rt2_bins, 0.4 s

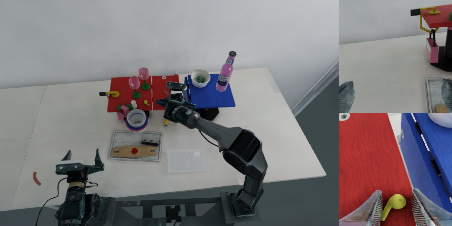R 404 -56 193, 69 -14 -71, -21 -98 0, 35. L 181 326 173, 97 10 -23, 7 -99 -11, 100. Camera -123 11 916, 54 -3 -84, -4 -100 1

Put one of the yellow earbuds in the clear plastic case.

0 128 128 128 128 128 128 255 128 128 128 128 128 128 0
